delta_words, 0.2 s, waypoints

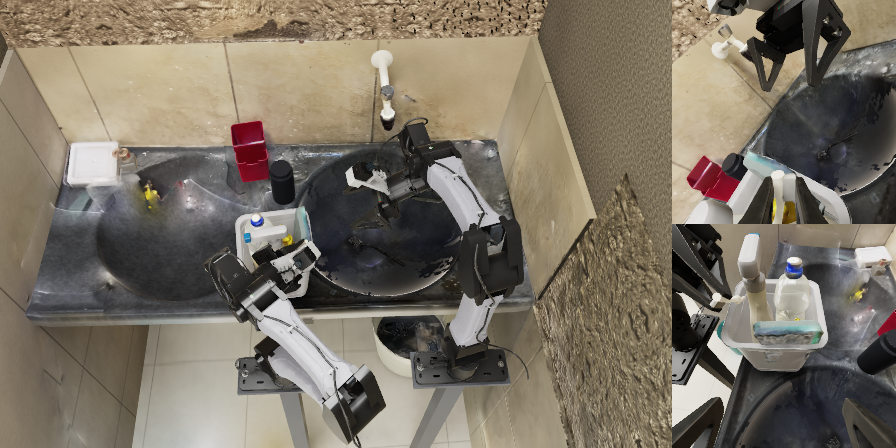R 34 1051 715, -85 50 -13, -16 -1 99, 86. L -71 1056 620, 58 23 78, 58 56 -59, 16. Camera 1290, 0 84 54, 100 0 0

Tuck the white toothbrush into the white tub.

R right 0 open 1 L left 3 down 18 near 1 tipaway 1 tipleft 1 close 6
